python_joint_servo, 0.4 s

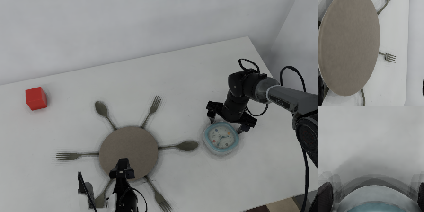R joints 7 111 -67 1 51 45, 343 -254 21, -1 0 -100, -65 -76 0, 76. L joints -78 90 -28 -89 -54 -54, 231 74 98, 85 -14 -51, 50 -9 86, 89. Camera 13 44 770, 51 -13 -85, -25 -97 0
right.servo_j([0.118, 1.945, -1.177, 0.022, 0.888, 0.789])
right.gripper.move(0.076)
left.servo_j([-1.367, 1.570, -0.494, -1.555, -0.942, -0.946])
left.gripper.move(0.089)

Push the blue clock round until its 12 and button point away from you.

right.servo_j([0.102, 1.947, -1.195, 0.023, 0.913, 0.843])
left.gripper.move(0.088)
